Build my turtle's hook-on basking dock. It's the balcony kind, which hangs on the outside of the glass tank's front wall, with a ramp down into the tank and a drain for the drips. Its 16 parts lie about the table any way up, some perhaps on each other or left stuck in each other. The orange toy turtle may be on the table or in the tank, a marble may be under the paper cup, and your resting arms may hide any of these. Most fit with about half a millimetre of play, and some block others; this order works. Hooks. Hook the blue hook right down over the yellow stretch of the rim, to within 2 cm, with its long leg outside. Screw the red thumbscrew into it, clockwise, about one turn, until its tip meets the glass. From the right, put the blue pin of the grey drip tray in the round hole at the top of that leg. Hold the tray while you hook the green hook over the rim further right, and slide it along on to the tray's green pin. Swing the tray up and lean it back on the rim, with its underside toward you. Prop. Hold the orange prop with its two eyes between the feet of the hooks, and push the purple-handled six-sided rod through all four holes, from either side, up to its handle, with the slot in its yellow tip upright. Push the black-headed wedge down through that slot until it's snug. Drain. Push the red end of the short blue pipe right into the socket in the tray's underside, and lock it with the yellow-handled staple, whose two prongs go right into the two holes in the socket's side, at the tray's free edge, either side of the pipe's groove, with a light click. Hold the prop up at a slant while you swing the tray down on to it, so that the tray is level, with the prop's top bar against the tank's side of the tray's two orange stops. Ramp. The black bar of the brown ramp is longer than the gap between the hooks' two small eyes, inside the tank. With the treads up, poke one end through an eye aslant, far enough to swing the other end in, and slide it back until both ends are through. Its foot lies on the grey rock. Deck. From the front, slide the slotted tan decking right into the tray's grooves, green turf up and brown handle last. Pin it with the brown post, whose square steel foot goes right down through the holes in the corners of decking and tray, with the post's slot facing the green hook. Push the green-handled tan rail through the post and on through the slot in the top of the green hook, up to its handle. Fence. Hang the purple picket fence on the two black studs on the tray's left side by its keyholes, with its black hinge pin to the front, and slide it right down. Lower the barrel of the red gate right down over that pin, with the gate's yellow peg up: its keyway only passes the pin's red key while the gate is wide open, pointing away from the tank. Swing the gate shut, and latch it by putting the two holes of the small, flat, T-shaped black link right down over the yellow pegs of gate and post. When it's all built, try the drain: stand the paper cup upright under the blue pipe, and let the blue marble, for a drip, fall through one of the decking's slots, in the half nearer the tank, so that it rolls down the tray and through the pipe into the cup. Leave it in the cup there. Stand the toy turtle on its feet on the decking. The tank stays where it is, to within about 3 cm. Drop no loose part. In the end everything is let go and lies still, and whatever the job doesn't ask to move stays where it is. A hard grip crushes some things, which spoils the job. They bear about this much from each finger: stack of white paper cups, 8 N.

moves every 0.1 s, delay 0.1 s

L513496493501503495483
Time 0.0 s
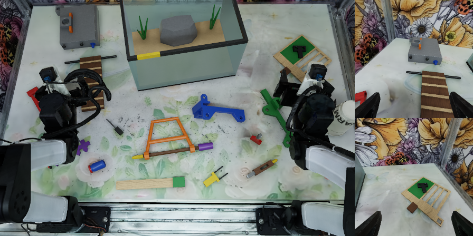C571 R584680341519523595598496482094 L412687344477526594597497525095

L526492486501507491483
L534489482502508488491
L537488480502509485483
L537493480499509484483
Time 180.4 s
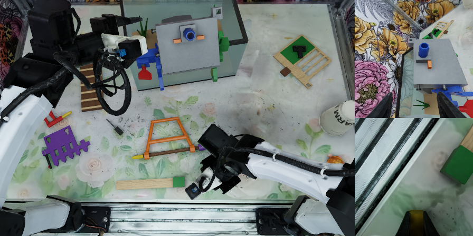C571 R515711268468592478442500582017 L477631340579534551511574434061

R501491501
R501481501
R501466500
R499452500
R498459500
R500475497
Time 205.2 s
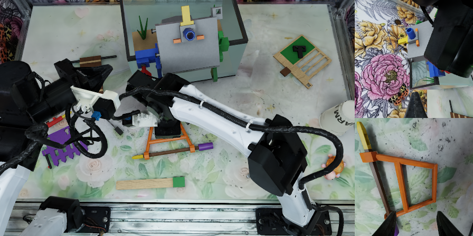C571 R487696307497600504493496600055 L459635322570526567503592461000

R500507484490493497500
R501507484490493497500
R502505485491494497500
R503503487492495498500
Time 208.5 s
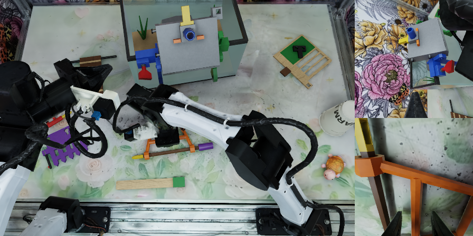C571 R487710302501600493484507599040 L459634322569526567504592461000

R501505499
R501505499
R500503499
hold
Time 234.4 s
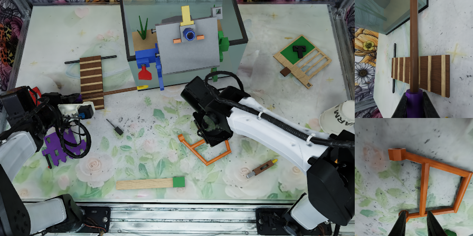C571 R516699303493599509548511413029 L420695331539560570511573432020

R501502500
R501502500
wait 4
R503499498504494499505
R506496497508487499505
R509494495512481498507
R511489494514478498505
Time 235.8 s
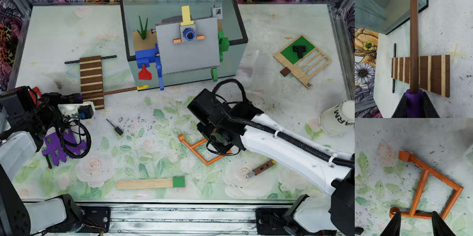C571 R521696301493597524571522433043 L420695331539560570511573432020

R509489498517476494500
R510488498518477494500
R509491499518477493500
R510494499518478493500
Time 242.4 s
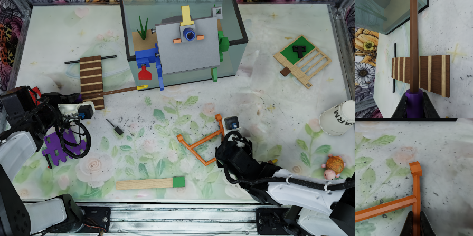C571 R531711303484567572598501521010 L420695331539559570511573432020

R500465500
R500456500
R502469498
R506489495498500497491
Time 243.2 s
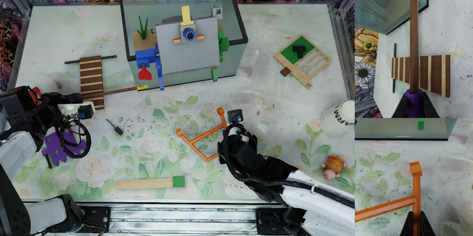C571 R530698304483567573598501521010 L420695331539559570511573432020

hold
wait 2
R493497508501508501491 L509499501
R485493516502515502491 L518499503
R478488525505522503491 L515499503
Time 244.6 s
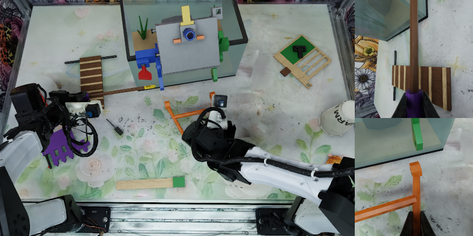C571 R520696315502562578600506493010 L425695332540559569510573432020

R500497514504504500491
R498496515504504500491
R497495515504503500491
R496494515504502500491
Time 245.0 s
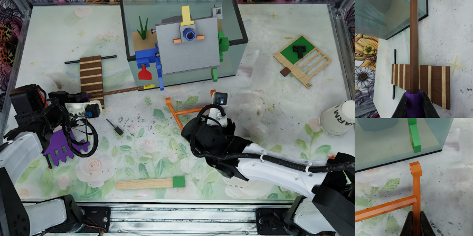C571 R521697318505562578599505490010 L425695332540559570511573432020

R497494512504502500491
R497495509504501500491
R497495507503501500491
R498495506503501499491
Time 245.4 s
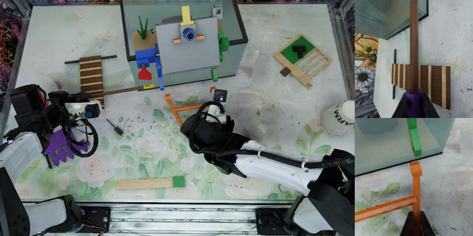C571 R520697320505562579599506489010 L425695332540559570511573432020

R498495505503501499491
R498495505503501499491
R499495505503501499491
R500496504
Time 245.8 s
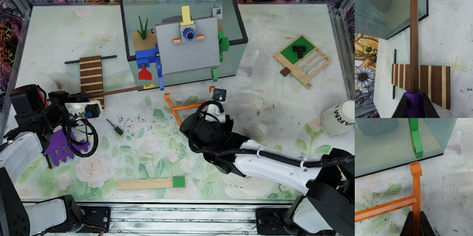C571 R520696321505561579599506489010 L425695332540559570511573432020

R500497502
hold
hold
hold
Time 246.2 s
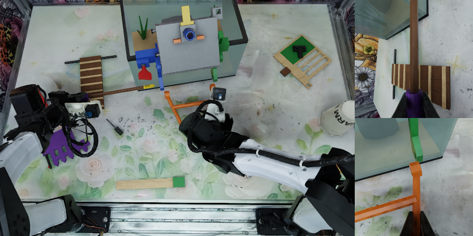C571 R520695321506559580599506488010 L425695332540559570511573432020

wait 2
R500502502
R500503505
R500502506
R500502508501499500491
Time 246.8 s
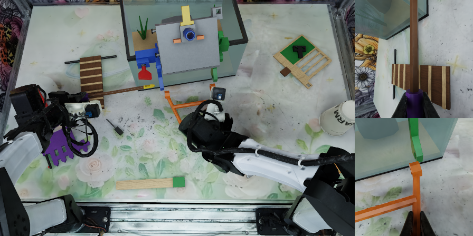C571 R520696322507559580599505488010 L425695332540559570511573432020

R499501509
R498502507
R499502504
R498501502
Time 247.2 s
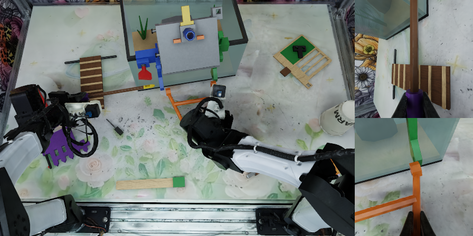C571 R521696324507558581599504488010 L425695332540559570511573432020

R498501501
R498501500
R498502500
R498502499
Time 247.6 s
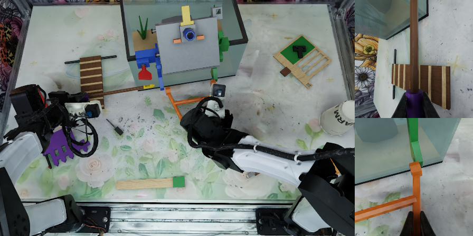C571 R521696325507558581599504488010 L425695332540559570511573432020

R498502499
R499502499
hold
hold
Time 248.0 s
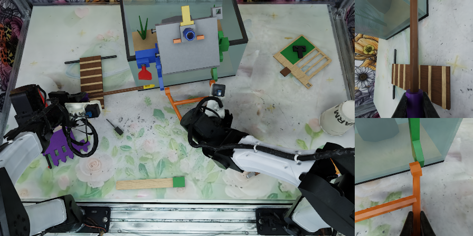C571 R520696325506558581599505489010 L425695332540559570511573432020

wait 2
R500501501
R500501504
R499502506
R499502507
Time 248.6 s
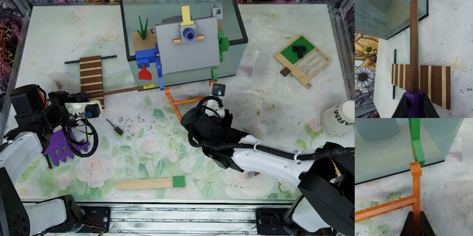C571 R520697325506559581599505489010 L425695332540559570511573432020

R498500505
R498498504
R498497503
R498497503
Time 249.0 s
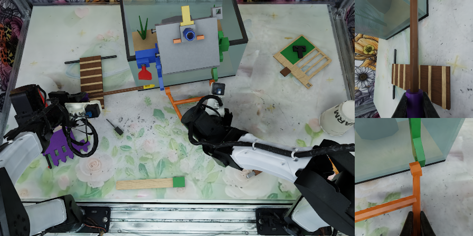C571 R520698326506559580599505490010 L425695332540559570511573432020

R498497503
R498497503
R498498502
hold
hold
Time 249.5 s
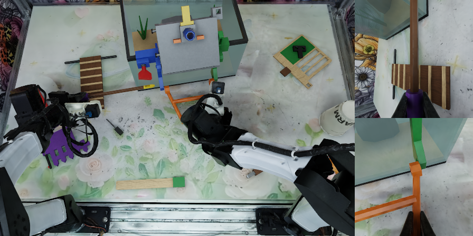C571 R520697327505559581599505489010 L425695332540559570511573432020

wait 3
R500500503
R499501505
R499501506
R499501506
R499501504
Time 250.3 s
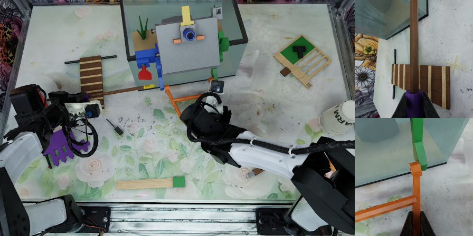C571 R520698328506558581599505489010 L425695332540559570511573432020

R499500502
hold
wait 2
R499501503
R499502505
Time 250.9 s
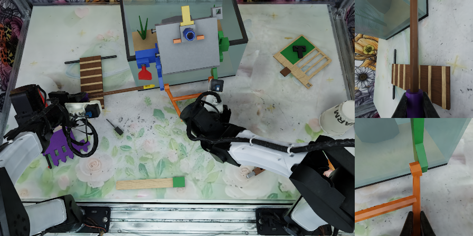C571 R520698329506558581599505489010 L425695332540559570511573432020

R498502506
R498502506
R499502504
R499501503
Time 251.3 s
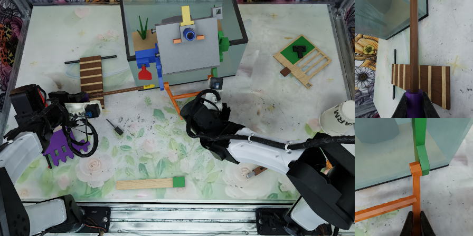C571 R519698331506559581599505489010 L425695332540559570511573432020

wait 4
L502500500
L505500499
L507500499499500500490
L507500499498500499490
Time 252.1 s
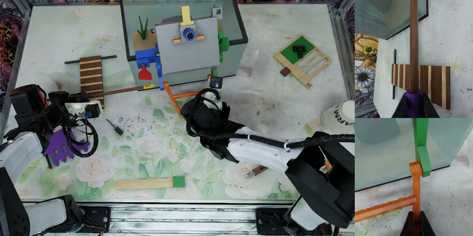C571 R519698331506559581599505489010 L425695332540559570511573432020

L508500499
L507500499
L506500499
L504500499
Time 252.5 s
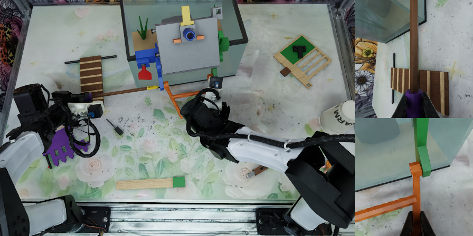C571 R519698331506559581599505489010 L428695332542559568510572431020

L502500500
L502500500
L502499500
L503499500
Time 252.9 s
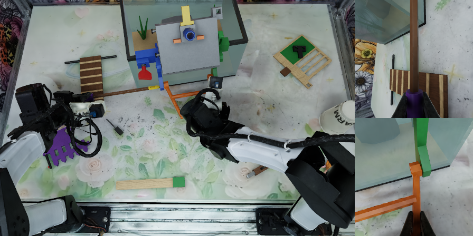C571 R519698331506559581599505489010 L429695332542560568511571430020

L502499500
L501498500
L501498500
L501498500
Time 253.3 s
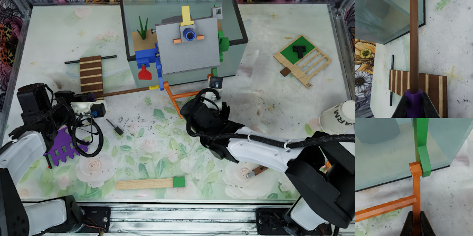C571 R519698331506559581599505489010 L429696332542560568511571430020

L501498500
hold
hold
hold
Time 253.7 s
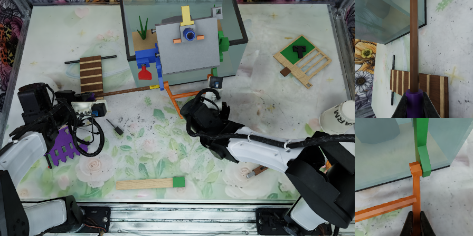C571 R519698331506559581599505489010 L430695332541560569511571431020

hold
hold
hold
hold
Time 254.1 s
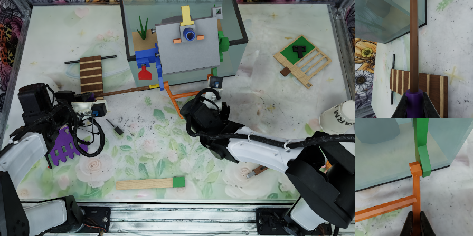C571 R519698331506559581599505489010 L430695332540560569511571431020

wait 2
L502500500
L503501500499501500490
L503501500
L504500500
L505500501
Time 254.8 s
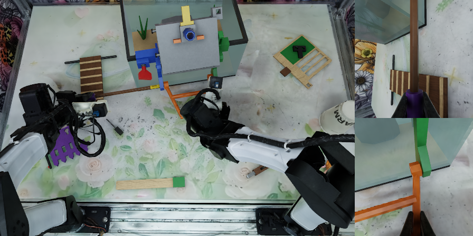C571 R519698331506559581599505489010 L430695332541560569511571431020

L506500501
L507500502
L505500501
L503500501
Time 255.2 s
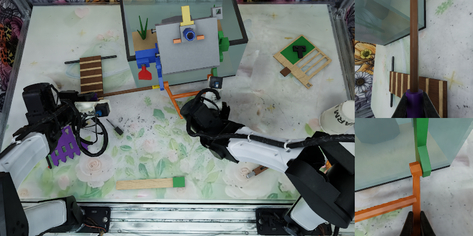C571 R519698331506559581599505489010 L432695332540561568511571430020

hold
hold
R499500499
R497500499
R497500499
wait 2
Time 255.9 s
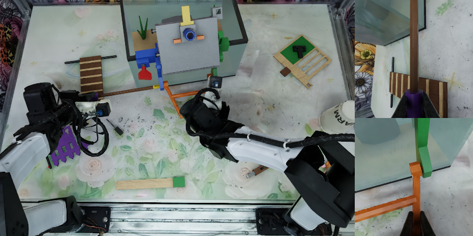C571 R519698331506559581599505489010 L432695332540561568511571430020

hold
L504500501
L506500501
L508499502
L508500502
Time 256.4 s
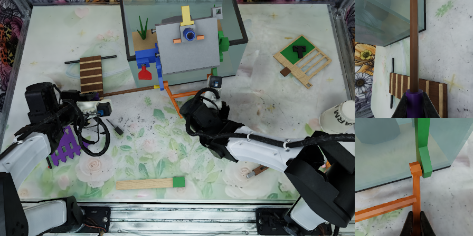C571 R519698331506559581599505489010 L434695332540561568511571430020

L509500502
L509500502
L508500502
L507499502
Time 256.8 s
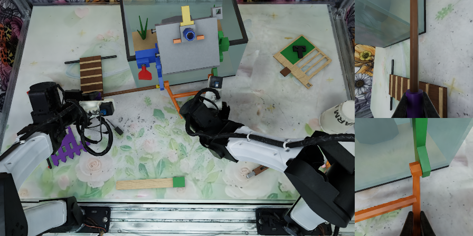C571 R520698331507559581599504488010 L435695333540561568511570430020

R498500500 L506499501
R497500500 L505499501
R497500500 L506499501
R497500500 L506499501
R497500500 L505499501
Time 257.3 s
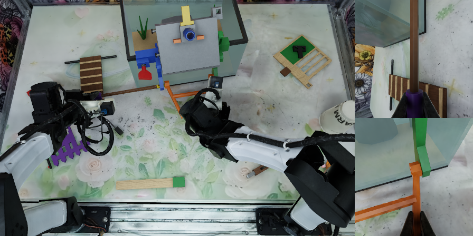C571 R520698331508559581599504488010 L435695333539562568512570430020

R498500500 L505499501
R498500500 L505499501501503498490
R497500500 L505499500501503498490
R497500500 L505499500501502498490
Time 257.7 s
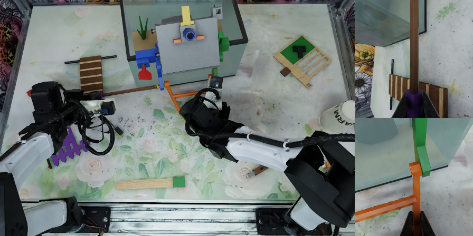C571 R520698331508559581599504488010 L435696333539562569512571430020

R498500500 L505498500501502498490
R498500500 L505498500501503498490
R498500500 L511498501
R498500500 L517498502501502499490
L516498501
